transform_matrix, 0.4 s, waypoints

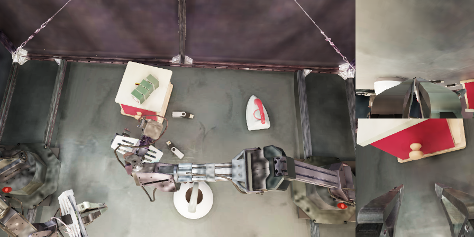R 139 132 65, 72 21 -66, -18 -86 -47, 48. L -94 203 62, 35 -62 -71, 87 49 0, 0. Camera -161 -22 1037, 34 2 -94, 5 -100 0
right matrix: 0.669 -0.176 0.722 0.139 -0.456 -0.864 0.212 0.132 0.587 -0.471 -0.658 0.065; gripper: 0.048
left matrix: -0.347 0.872 0.346 -0.094 0.616 0.490 -0.616 0.203 -0.707 -0.001 -0.708 0.062; gripper: 0.000

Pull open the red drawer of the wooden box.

right matrix: 0.662 -0.176 0.728 0.196 -0.457 -0.866 0.206 0.128 0.594 -0.469 -0.654 0.053
left matrix: -0.345 0.872 0.347 -0.094 0.615 0.489 -0.619 0.203 -0.709 0.000 -0.705 0.061
